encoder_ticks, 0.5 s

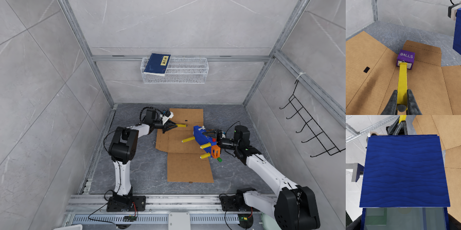R joints 9 66 37 1 -63 88, 265 -114 215, 27 94 -21, -45 -7 -89, 84. L joints -15 119 73 9 64 25, 430 41 123, 12 -96 -25, -97 -16 16, 11. Camera -114 64 889, 64 -1 -77, 0 -100 1
2150,2797,2465,2063,1334,3054,84,1873,3403,2883,2153,2782,2331,11

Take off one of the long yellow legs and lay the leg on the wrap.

2149,2797,2465,2061,1337,3054,70,1851,3591,3161,1808,2771,2659,0
